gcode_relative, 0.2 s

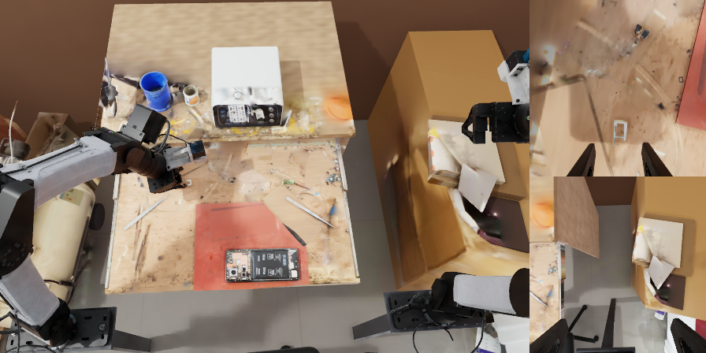R 277 -448 298, 44 -1 -90, -2 -100 0, 95. L 328 160 42, 15 -41 -90, -97 -24 -5, 43. Camera -88 9 885, 44 -5 -90, -6 -100 3

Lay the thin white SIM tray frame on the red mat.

T2 G91 G1 X2.7 Y-3.5 Z-4.5 A-0.2 B0.1 C-0.1 S44.2
